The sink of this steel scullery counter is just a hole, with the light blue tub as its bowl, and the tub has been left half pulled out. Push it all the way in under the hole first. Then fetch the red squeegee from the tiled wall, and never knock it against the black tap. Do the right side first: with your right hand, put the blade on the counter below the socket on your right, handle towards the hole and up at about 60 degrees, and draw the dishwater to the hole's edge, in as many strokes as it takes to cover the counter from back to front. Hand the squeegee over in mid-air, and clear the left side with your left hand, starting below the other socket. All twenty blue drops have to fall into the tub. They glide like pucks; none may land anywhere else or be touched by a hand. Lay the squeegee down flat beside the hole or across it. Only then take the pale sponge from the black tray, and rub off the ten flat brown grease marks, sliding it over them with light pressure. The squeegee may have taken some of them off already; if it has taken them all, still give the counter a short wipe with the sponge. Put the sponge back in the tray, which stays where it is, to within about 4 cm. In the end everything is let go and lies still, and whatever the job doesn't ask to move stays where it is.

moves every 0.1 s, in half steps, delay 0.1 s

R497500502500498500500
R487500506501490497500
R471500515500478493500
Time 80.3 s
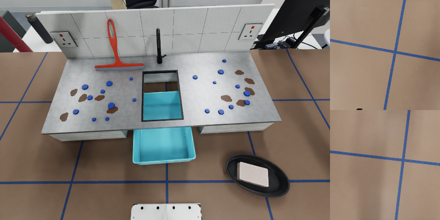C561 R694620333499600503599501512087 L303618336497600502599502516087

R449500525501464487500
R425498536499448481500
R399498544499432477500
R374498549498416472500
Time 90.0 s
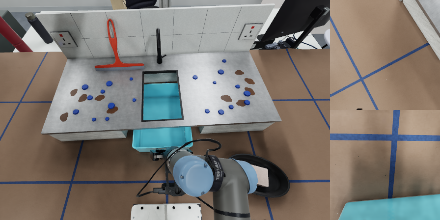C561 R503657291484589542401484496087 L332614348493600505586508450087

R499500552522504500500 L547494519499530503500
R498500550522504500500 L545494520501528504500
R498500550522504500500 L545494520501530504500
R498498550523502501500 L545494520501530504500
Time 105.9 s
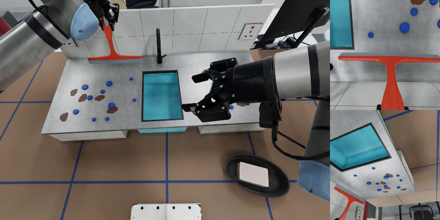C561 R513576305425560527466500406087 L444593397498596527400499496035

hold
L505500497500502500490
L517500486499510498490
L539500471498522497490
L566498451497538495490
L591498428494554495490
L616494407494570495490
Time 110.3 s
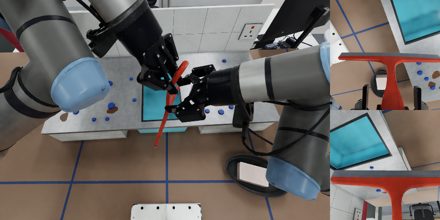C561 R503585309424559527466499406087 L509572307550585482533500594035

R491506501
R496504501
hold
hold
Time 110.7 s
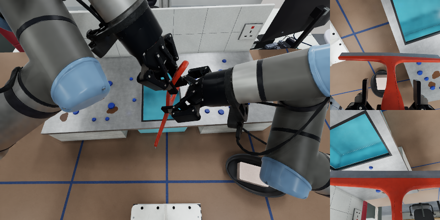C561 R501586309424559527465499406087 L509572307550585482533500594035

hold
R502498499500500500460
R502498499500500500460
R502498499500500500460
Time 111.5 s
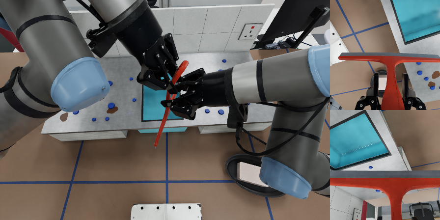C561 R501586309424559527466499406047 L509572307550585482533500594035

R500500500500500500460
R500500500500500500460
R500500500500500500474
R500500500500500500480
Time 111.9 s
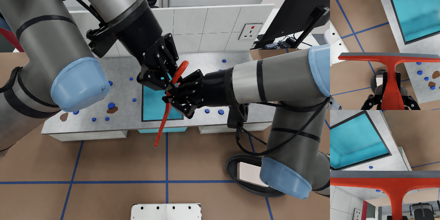C561 R501586309424559527465499406019 L509572307550585482533501594035

R500500500500500500480
R500500500500500500480
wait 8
L500502500500500500531
L500502500500500500531
L500502500500500500531
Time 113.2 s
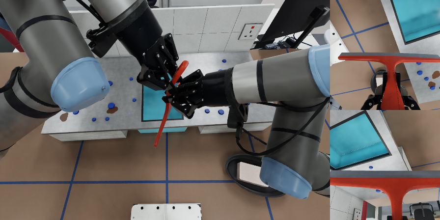C561 R501586309424559527465499406019 L509572307550585482533500594035

L500502500500500500531
L500500500500500500525
L502500499500500500511
L502500499
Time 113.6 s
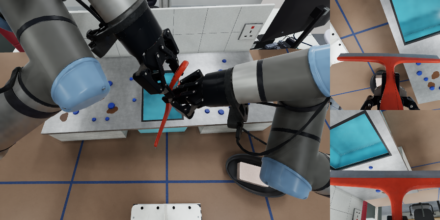C561 R501586309424559527465499406019 L509573307550585482533500594066

L502500499
L502500499
L501498497
L501498497
L500498500
L500498500
L494488502
L488478503
L482468505
L477460509
L475458510
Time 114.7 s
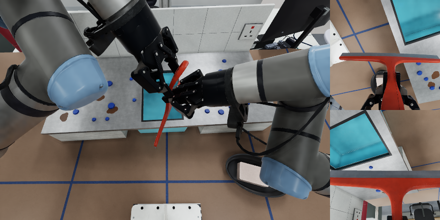C561 R501586309424559527465499406019 L508571307550585482533501594066

L473456511
L473456511
L473458511
L473458511
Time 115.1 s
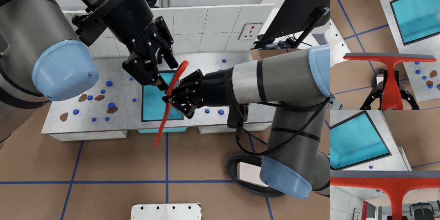C561 R501586309424559527465499406019 L505566308550585482533501594066

L473456511
L473456511
L473456511
L473456511
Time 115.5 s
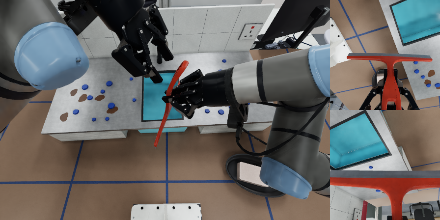C561 R501586309424559527465499406019 L502561309550585482533501594066

L473456511
L473456511
L475456512
L481466508
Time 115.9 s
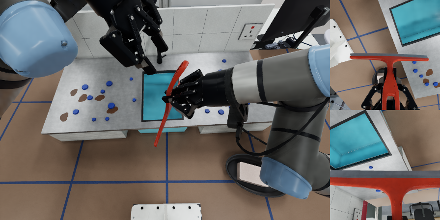C561 R501586309424559527465499406019 L499556310550585482533501594066

L487476506
L492486506
L495492503
L497496502
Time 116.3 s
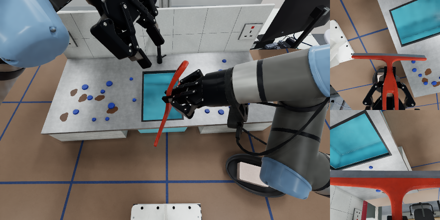C561 R501586309424559527465499406019 L497553311550585482533501594066

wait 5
R502504503
R508514512503496493490
R518528526507494486490
R533546548510490476490
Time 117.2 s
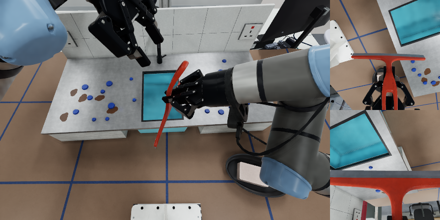C561 R502586309424559527466499406019 L497552311550585482533500594066

R546562568515486465490
R564576587517482457490
R583586604518476452490
R601594617516472445490
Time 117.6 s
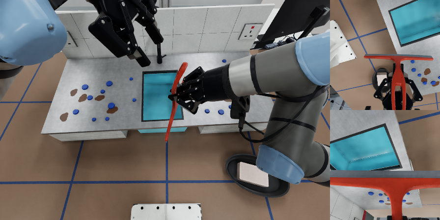C561 R507593316431567527472508404019 L497552311550585483533500594066

R621596628514468442490
R641592636512466439490
R659584641507464439490
R673574641502462443490
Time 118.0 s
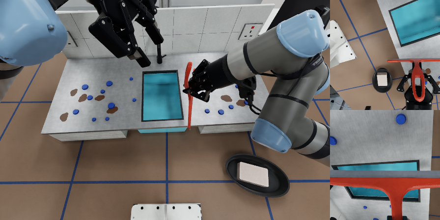C561 R520605331445580523488520403019 L497552311550585482533500594066

R685562638496462447490
R694546632489464452490
R695532624486464459490
R694516615482466466490
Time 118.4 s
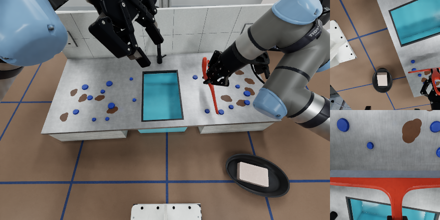C561 R542613347463591516508520402019 L497552311550585482533500594066

R690502605480468475490
R681488595479472483490
R669478586480476489490
R655470576481480494490
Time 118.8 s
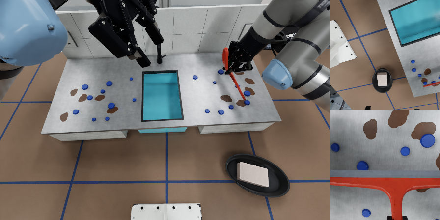C561 R565615360473596504523510403019 L497552311550585482533500594066

R639466565483482500490
R622464555485486503490
R601466545489488505490
R581468537492490506490
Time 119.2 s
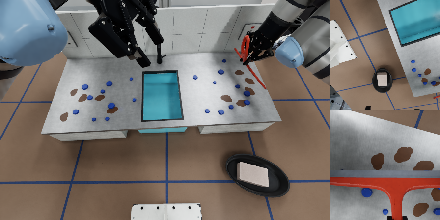C561 R582611368475597494531502405019 L497552311550585482533500594066

R557476527493494504490
R537482519495496503490
R521488513
R510494508
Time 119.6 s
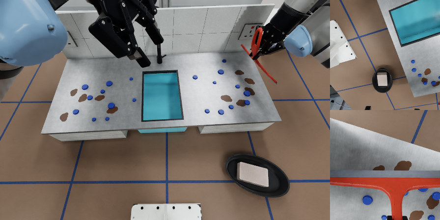C561 R590609371473596490534500406019 L497552311550585482533500594066

R505496504
R502496503
R502498503
hold
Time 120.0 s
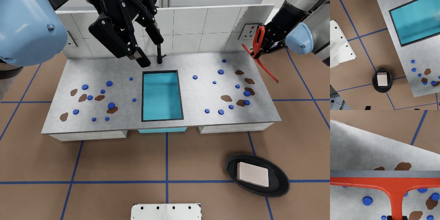C561 R591608372473596489534500406019 L497552311550585482533500594066

hold
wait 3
R498512504 L493502500
R497522507 L487506499
R495534511 L481510501
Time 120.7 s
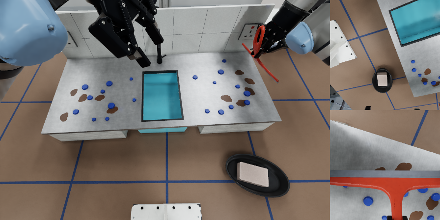C561 R591608372473596490534500406019 L497553311550585482533500594066

R493542512 L477512499
R493546514 L474512498
R493548514 L474514498
R495538511 L477510499
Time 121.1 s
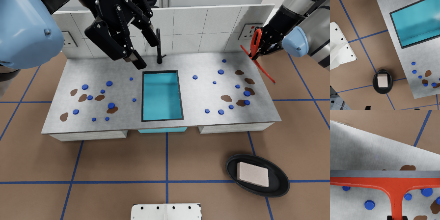C561 R591612374473596490534500406019 L494554311550585482533500594066

R495540511 L474514498
R495540511 L469516497
R495544513 L463518496500502500500
R493546514 L459520496
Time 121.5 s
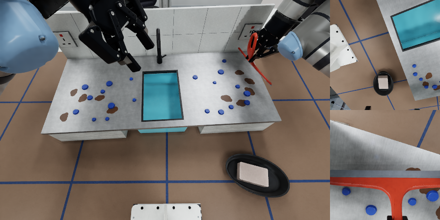C561 R591617376473596490534500406019 L491556311550585482533500594066

R493548514 L456522496
R493548514 L456522496
R493540512 L464518498
R495534506 L466518496
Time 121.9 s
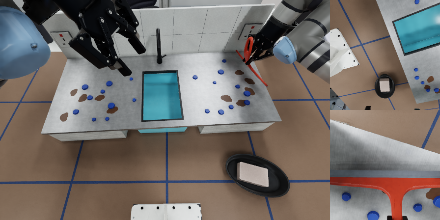C561 R590622378473596490534500406019 L486558311550585482533501594066

R495530503 L467516498
R494526502 L467516498
R494524499 L466518496
R484518494 L464518498
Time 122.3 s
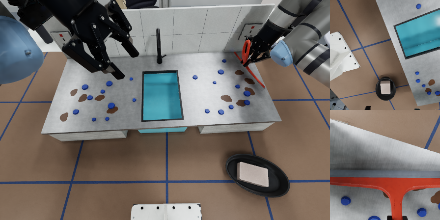C561 R590626379473596490534500406019 L483560310550585482534501594066

R472512490 L462520497
R462508487 L462520497
R455504484 L459520496
R452502482 L459520496
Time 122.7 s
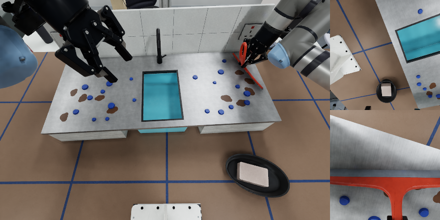C561 R588627378473596490534500406019 L478563310550585482534501594066

R450502480 L459520496
R449500482 L459520496500502500500
R453500481 L463518496
R453500481 L473514496
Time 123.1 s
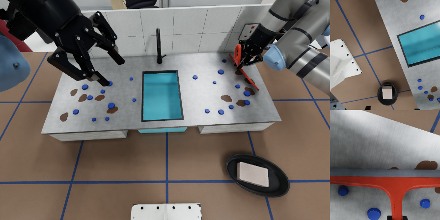C561 R582628376473596490534500406019 L473566310550585482534501594066

R453500481 L483508497
R452502482 L489504498
R450502480 L494502499
R449502482
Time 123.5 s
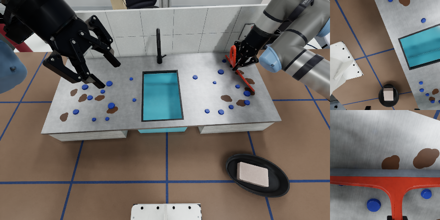C561 R577628374473596490534500406019 L471567310549585481534501594066

R449500482
R449500482
R452500482
R453500481
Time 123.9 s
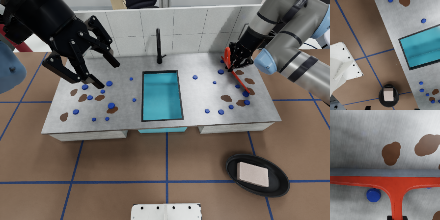C561 R571628373473596490534500406019 L471567310550585481534501594066

R453500481
R452500482
R450500480
R450502480
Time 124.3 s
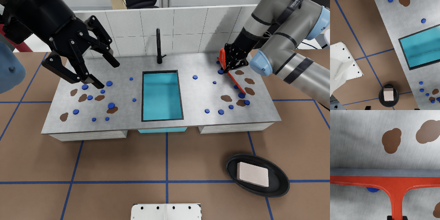C561 R566628371473596490534500406019 L471567310550585481534501594066

R450502480
R450502480
R453500481
R453500481
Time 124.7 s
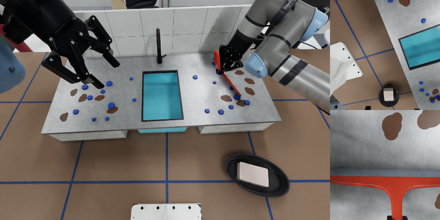C561 R560628369473596490534500406019 L471567310550585481534501594066

R453500481
R452500482
R450500480
R450500480
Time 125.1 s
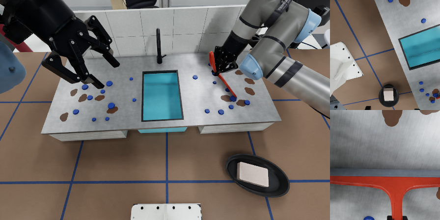C561 R555628367473596490534500406019 L471567310550585481534501594066

R450500480
R450500480
R453500481
R453500481
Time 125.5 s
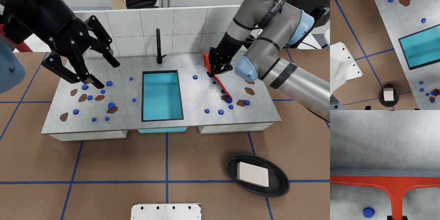C561 R550628365473596490534500406019 L471567310550585481534500594066

R452502482500502500490
R452502482
R450502483
R449500482
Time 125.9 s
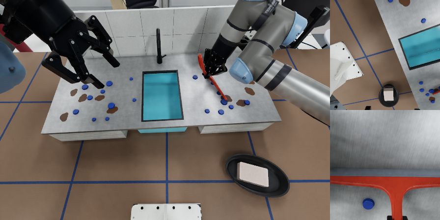C561 R544628363473596490534500406019 L471567310550585481534500594066

R449500482500502500490
R449500482
R454500483500504500490
R453500484
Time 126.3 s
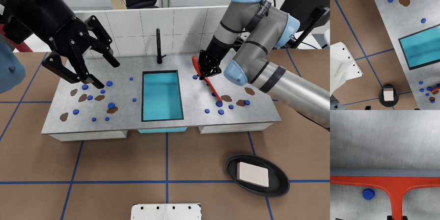C561 R539628362473596490533500405019 L471567310550585481534501594066

R453500484500506500490
R451500485500506500490
R448500484500508500490
R448500484500508500490
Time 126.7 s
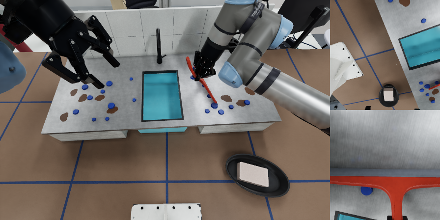C561 R533628360473596491530500405019 L471567310550585481534501594066

R448502484500508500490
R450502483500508500490
R454502485500508500490
R454502485500508500490
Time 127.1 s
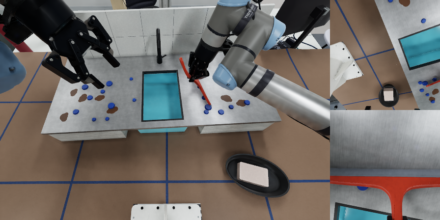C561 R527627359472596492527500404019 L471567310550585481534501594066

R454502485500508500490
R452502487500508500490
R451502485500508500490
R451502485498508501490
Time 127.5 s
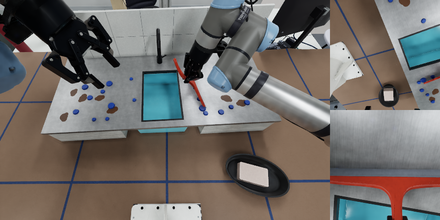C561 R522627357472596494523500403019 L471567310550585481534501594066

R449502486498508501490
R449502486498508501490
R455502487500508500490
R454502485500506500490
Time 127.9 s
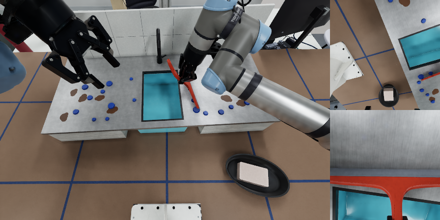C561 R516627356471596494520500402019 L471567310550585481534501594066

R455502484
R453502484500504500490
R452502482500504500490
R450504483500506500490
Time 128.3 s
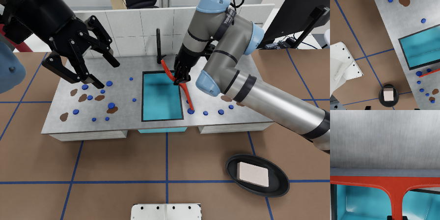C561 R511627355471596495518500402019 L471567310550585481534501594066

R450504483
R450502483
R455502484500504500490
R461502485
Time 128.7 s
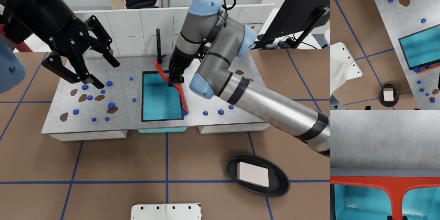C561 R505627353471596496515500401019 L471567310550585481534501594066

R464502486
R475494488
R482484491
R490478492
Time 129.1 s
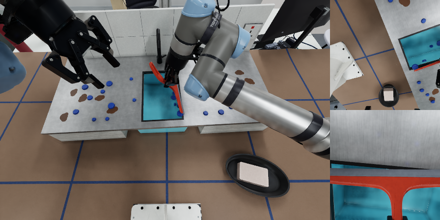C561 R501627352471596496514501401019 L471567310550585481534501594066

R494474495
R495472496
R498472497
R499472498
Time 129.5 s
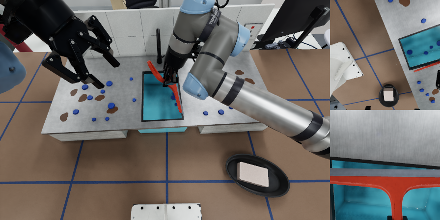C561 R500625351471596496514500401019 L471567310550585481534501594066

R499474498
R499476498
R500478500
R500480500
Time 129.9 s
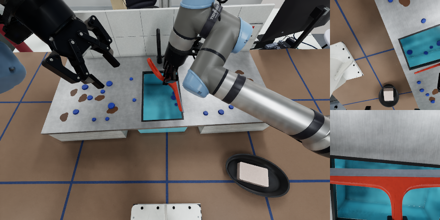C561 R500622351471596496514500401019 L471567310550585481534501594066

R500482500
R499484498
R499486498
R499488498
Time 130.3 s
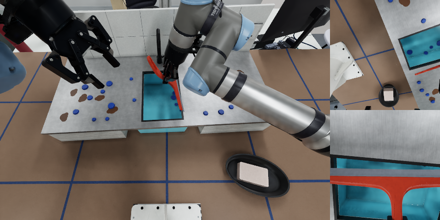C561 R501620351471596496514500401019 L471567310550585481534501594066

R499488498
R499488498
R499488498
R499488498
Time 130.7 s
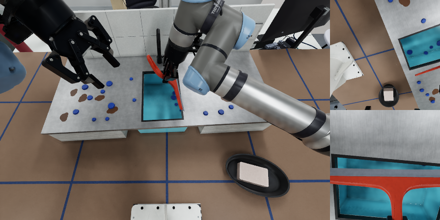C561 R500619351471596496514500401019 L471567310550585481534501594066

R499488498
R499490498
R500490500
R500490500
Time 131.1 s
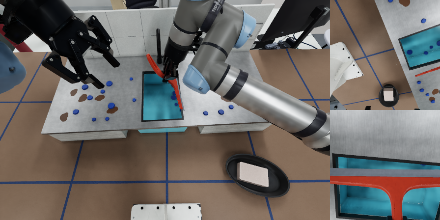C561 R500618351471596496514500401019 L471567310550585481534501594066

R500490500
R499490498
R499492498
R499494498
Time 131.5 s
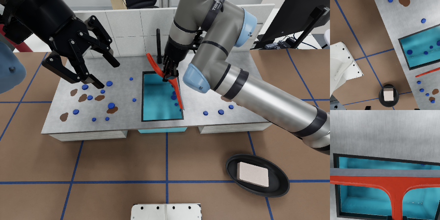C561 R501617351471596496514500401019 L471567310550585481534501594066

R499494498
R499496498
hold
hold
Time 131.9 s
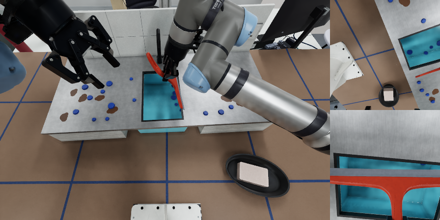C561 R500616351471596496514500401019 L471567310550585481534501594066

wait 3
R515504504
R557512509499504498490
R621524517499508498490
R696536521499514498490
R763540517499518498490
